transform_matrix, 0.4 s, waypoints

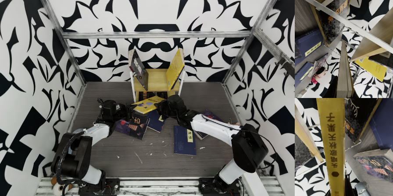R 381 10 187, 65 58 -49, -53 -12 -84, 9. L 387 130 166, 63 -72 -29, 52 12 84, 9. Camera -120 67 891, 62 -1 -78, -1 -100 0
right matrix: 0.544 -0.529 0.651 0.381 -0.809 -0.123 0.575 0.010 -0.224 -0.840 -0.495 0.187; gripper: 0.009
left matrix: 0.575 0.523 0.629 0.387 0.684 0.115 -0.720 0.130 -0.450 0.844 -0.292 0.166; gripper: 0.009

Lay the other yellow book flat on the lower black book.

right matrix: 0.542 -0.527 0.655 0.379 -0.810 -0.118 0.575 0.011 -0.225 -0.841 -0.491 0.188; gripper: 0.000
left matrix: 0.567 0.524 0.635 0.388 0.694 0.110 -0.711 0.131 -0.443 0.845 -0.301 0.163; gripper: 0.034
